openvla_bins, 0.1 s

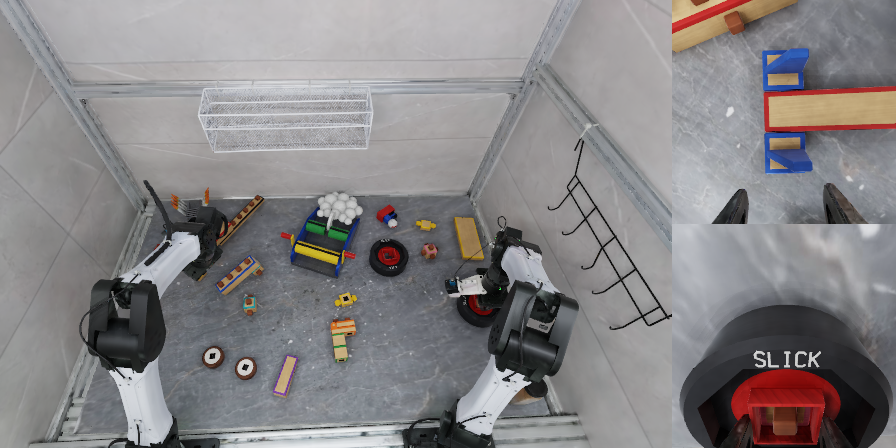R 401 210 939, 5 61 79, 8 -79 61, 39. L -385 119 960, -41 36 84, 50 -68 54, 45. Camera 912, 2 -61 -79

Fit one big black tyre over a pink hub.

128 128 128 128 128 128 149 128 128 128 128 128 128 130
